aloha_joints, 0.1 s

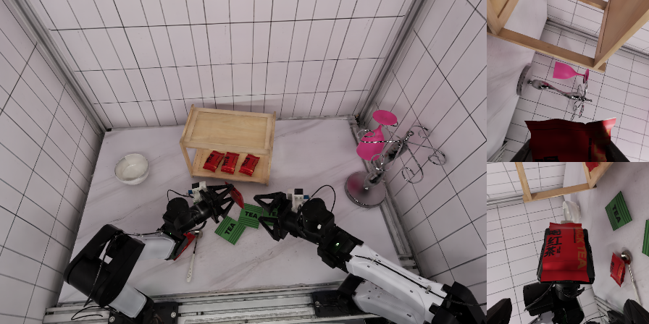R joints 40 54 26 11 -14 95, 234 -57 206, 56 78 -29, -30 -14 -94, 91. L joints -32 94 26 65 26 -107, 310 25 173, 53 -85 -4, 29 14 95, 50. Camera -99 10 948, 56 -3 -83, -7 -100 -1
[-0.560, 1.633, 0.450, 1.143, 0.452, -1.874, 0.55, 0.701, 0.949, 0.461, 0.191, -0.243, 1.665, 0.99]

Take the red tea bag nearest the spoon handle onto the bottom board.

[-0.562, 1.636, 0.455, 1.132, 0.449, -1.874, 0.39, 0.729, 1.079, 0.524, 0.291, -0.228, 1.661, 1.00]
